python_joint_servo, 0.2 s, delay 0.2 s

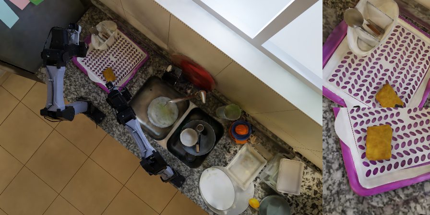R joints 70 117 102 -33 0 -1, 188 212 309, 22 63 -75, 94 -34 0, 77. L joints 32 77 94 -77 10 -1, 269 450 438, 49 13 -86, 47 -87 14, 31. Camera 208 -82 1473, 6 4 -100, 62 -79 0
right.servo_j([1.220, 2.040, 1.781, -0.571, 0.001, -0.011])
right.gripper.move(0.077)
left.servo_j([0.554, 1.345, 1.646, -1.341, 0.167, -0.017])
left.gripper.move(0.031)

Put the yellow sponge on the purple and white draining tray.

right.servo_j([1.216, 2.003, 1.769, -0.585, 0.006, -0.006])
right.gripper.move(0.078)
left.gripper.move(0.032)
